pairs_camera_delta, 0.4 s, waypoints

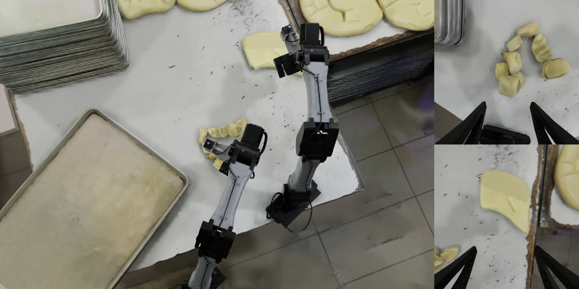R 250 -280 1382, -13 -13 98, 92 -38 8, 95. L 48 54 1356, -19 8 98, 45 -88 16, 70. Camera 1459, 0 -21 -98

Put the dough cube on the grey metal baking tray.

R: position x=+0 y=+0 z=+0 rotation rx=+0.0 ry=-0.1 rz=+0.0 | L: position x=+7 y=+4 z=+8 rotation rx=-2.8 ry=-0.5 rz=-1.0 grip=-1
